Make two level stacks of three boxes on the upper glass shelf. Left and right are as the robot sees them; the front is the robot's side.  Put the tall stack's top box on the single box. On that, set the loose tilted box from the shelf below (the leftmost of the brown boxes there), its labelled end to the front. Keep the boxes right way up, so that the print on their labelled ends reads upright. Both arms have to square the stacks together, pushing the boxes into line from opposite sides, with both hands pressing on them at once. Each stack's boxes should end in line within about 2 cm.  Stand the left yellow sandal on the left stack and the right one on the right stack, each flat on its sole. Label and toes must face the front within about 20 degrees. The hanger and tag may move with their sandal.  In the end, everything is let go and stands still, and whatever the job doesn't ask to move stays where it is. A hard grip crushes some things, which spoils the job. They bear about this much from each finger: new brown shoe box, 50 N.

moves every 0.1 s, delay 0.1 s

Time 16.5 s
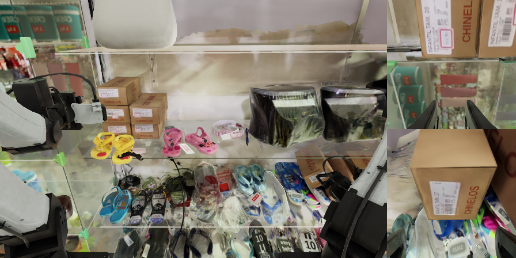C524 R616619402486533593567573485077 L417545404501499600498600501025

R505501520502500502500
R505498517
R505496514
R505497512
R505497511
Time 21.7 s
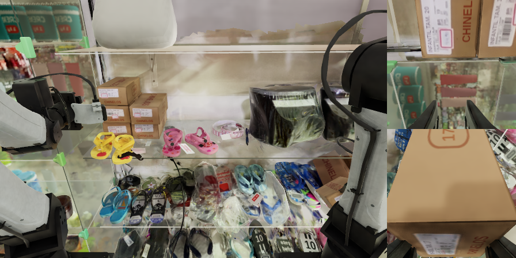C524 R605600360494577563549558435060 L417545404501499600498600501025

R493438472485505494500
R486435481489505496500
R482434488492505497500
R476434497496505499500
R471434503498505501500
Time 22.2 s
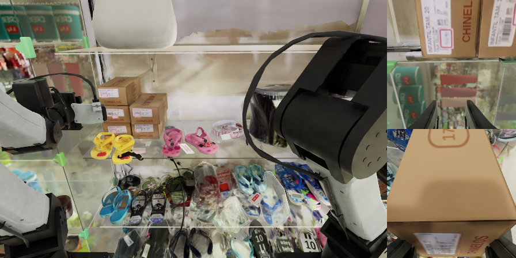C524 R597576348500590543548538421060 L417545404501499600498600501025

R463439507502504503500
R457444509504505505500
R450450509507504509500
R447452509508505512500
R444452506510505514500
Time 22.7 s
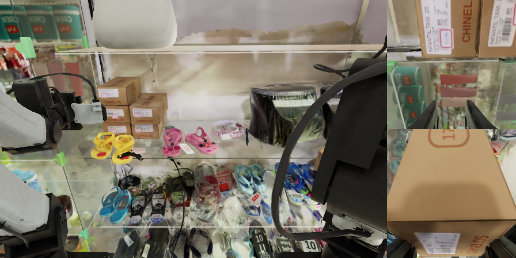C524 R580553350498590543553537424060 L417545404501499600498600501025

R443453504510505517500
R447452496509506520500
R452450491507507522500
R456449490507507523500
R459449491506507524500
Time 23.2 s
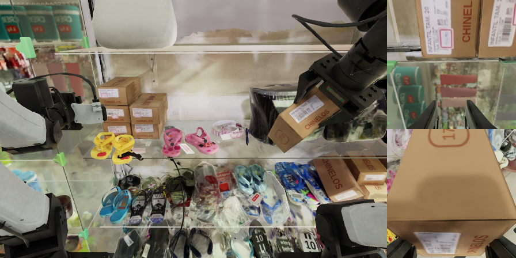C524 R555533350475580554558557442060 L417545404501499600498600501025

R465458499504510521500
R470464507504512518500
R471473514505513515500
R469477517507511514500
R481485512504509510500
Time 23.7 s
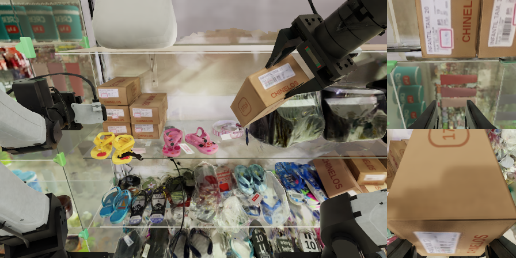C524 R536518349455567559545574450060 L417545404501499600498600501025

R480494512504507507500
R473500513505506507500
R464508516506504505500
R463517518506504502500
R465520519506504500500
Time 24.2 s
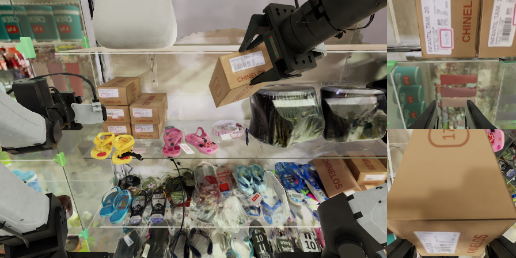C524 R524513355450553568530585456060 L417545404501499600498600501025

R469521519506504500500
R471521520507503499500
R472522522507503498500
R474523524507503498500
R475525526507503498500
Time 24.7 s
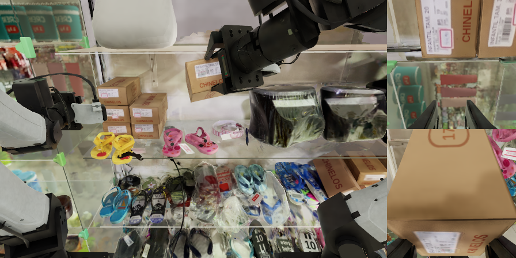C524 R508518364449540576520591465060 L417545404501499600498600501025

R476524527507503497500
R477523528507502497500
R478519529508502498500
R478520530508502497500
R477521530507501497500
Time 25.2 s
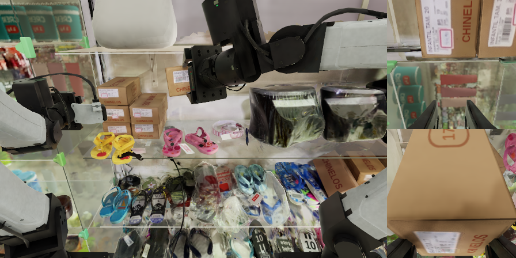C524 R496522376451527583512596476060 L417545404501499600498600501025

R477522530507500497500
R477522530507500497500
R476523529506499497500
R475525529506498497500
R474525529506497498500
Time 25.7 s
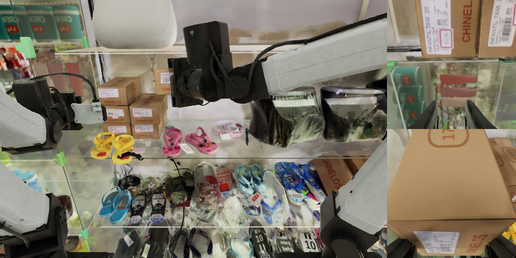C524 R488526391456513589506599489059 L417545404501499600498600501025

R473526529505496498500
R472527529505495498500
R467524525504494498500
R463518520504494499500
R469505512504494500500
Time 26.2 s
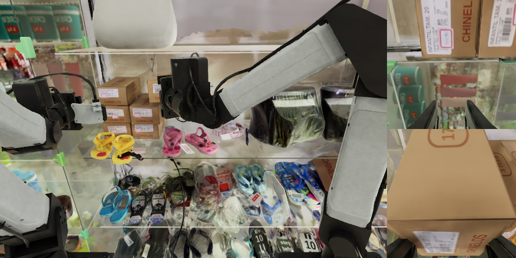C524 R479536404458505591505600497059 L417545404501499600498600501025

R470496509504494502500
R471492507504495502500
R469494507504495502500
R474498506503495501500
R477498504502495501500
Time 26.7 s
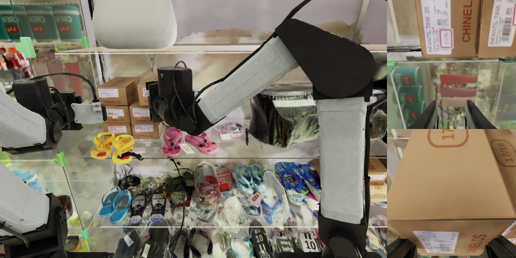C524 R471539409458501591504600500059 L417545404501499600498600501025

R478495502502495501500
R479493501503495502500
R479494500503495502500
R479495500502495501500
R479496500502495501500
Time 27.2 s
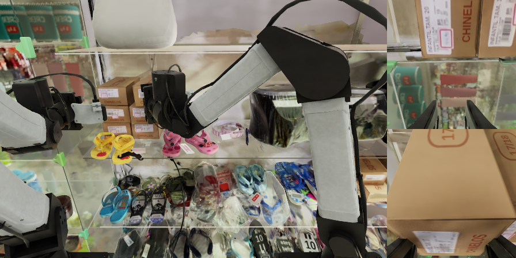C524 R467541411457500590504600502059 L417545404501499600498600501025

R480495499502495501500
R483495498502495501500
R486494497501495501500
R487492497501495501500
R487492497501495502500
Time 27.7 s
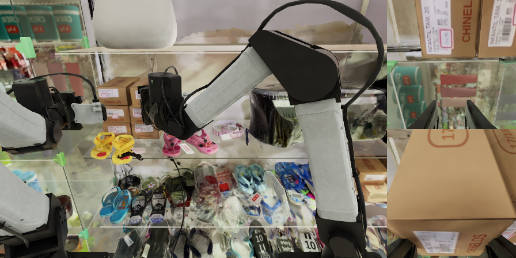C524 R465542412457500590504600502059 L417545404501499600498600501025

R487492496501495502500
R487493496501495501500
R489495497501496501500
R492499497500497500500
R495502498
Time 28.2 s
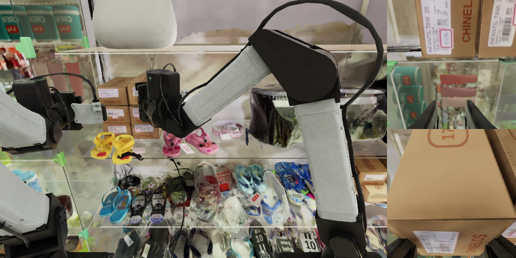C524 R463539411456497590502600504059 L417545404501499600498600501025

R497501499
hold
hold
hold
hold
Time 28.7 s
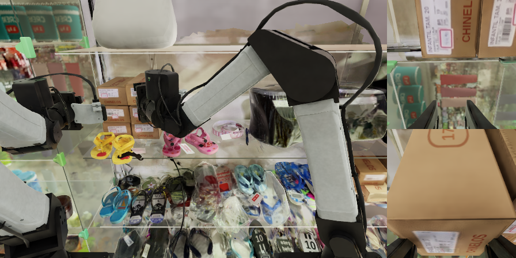C524 R462539411454498589502600504059 L417545404501499600498600501025

hold
R499505502
R498510503498501501500
R497514504497501501500
R498514505497502502500
R499507504498502503500
R501503502499502503500
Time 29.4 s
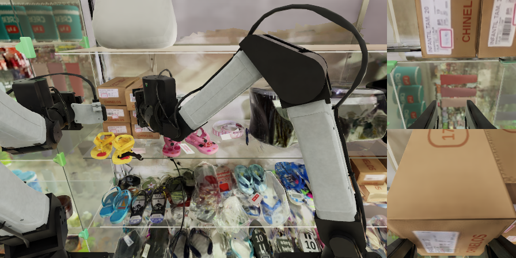C524 R460544412454501589503600501059 L417545404501499600498600501025

R502502501499502502523
R503502501499501502523
R503503501499501501513
R503504501
R503504501
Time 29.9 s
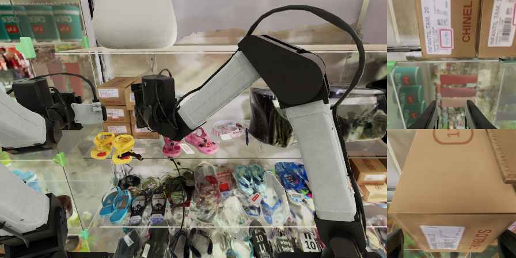C524 R460543412454500589502600501081 L417545404501499600498600501025

R503504501
R503505493
R502505484498501499500
R502506480498501498500
R504505480498501498500
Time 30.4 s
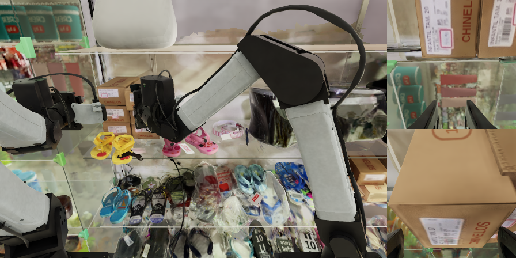C524 R459544410454500589501600500081 L417545404501499600498600501025

R507503488
R509503494
R506513497500502499495
R501522498500501499495
R500524501499501498491
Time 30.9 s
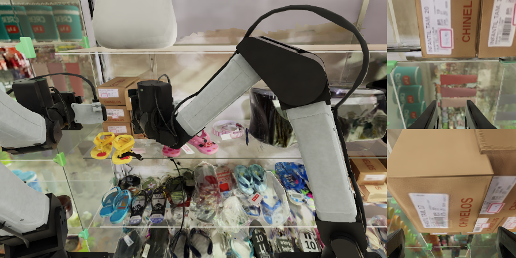C524 R458545407454499589499600501078 L417545404501499600498600501025

R501527505498501495493
R503518513498501496500
R504510521499501497500
R503507527
R502503532
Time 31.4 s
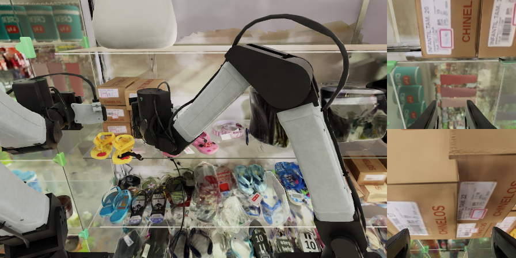C524 R458551410456501590501600500070 L417545404501499600498600501025

R501502530
R500502527
R500503519
R500503512
R502504495
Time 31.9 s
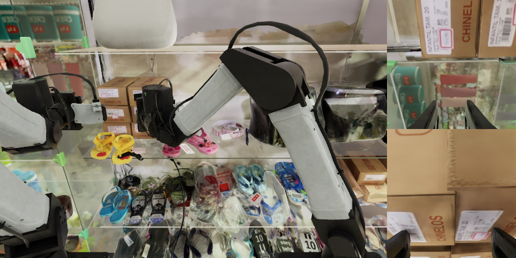C524 R459551419456500590501600500070 L417545404501499600498600501025

R505504482
R519505482499498498500
R533502484499497498500
R540492492501491500500
R541488497501485501500
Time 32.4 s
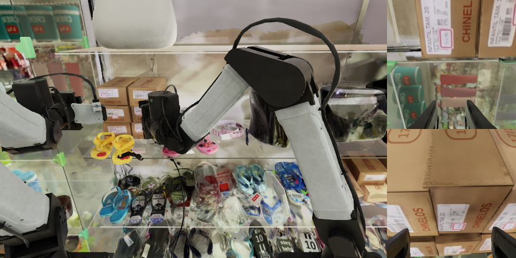C524 R464555415454503589503600498070 L417545404501499600498600501025

R540492505501480500500
R533496504500476500500
R517497510500476500492
R504497516500476500492
R493496521501479500500 L499500511
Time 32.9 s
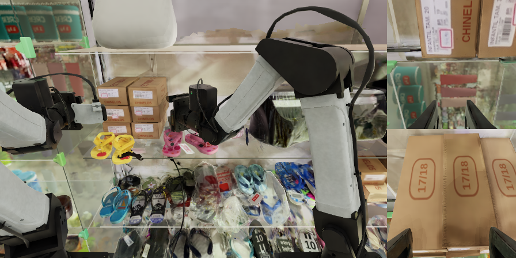C524 R481553422440502580502600499064 L417545404501499600498600501025

R487496528501481500500 L498499522
R484501525500484499500 L496498532
R483502521499487499500 L496490536
R482500511500490499500 L496487535503498501500
R484499504500493499500 L496488531503498501500
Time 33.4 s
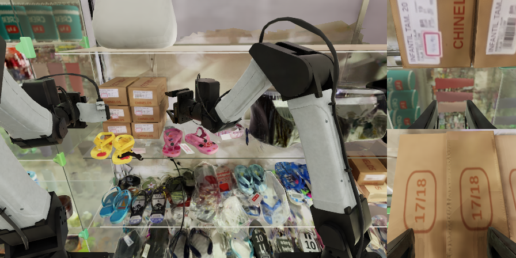C524 R477552434427501569501600499063 L416547413503502600498600498025

R488500501500496499500 L496489526503498501500
R492501501 L496490518503498501500
R491502501 L500490515503498500500
R489502501 L503490514503499500500
R487502500 L504490515
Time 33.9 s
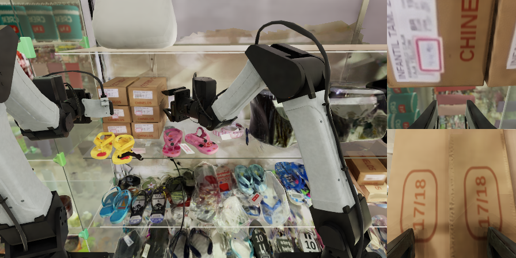C524 R474551435425501567501600500063 L416547420502501600498600499025

R489502500 L502491512
R488502499 L502491510502498500500
R487502499 L503491509502498500500
R486502499 L504491509503498500500
R486503499 L503492508
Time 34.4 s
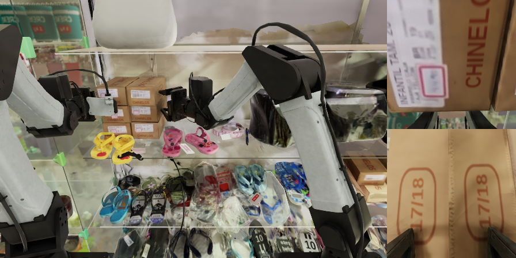C524 R471551436425501566501600500063 L418546422502501600498600499025

R488502499 L503493507
R490502498 L504493507
R491502498 L505493507
R491502497 L506493506
R492502497 L506493506
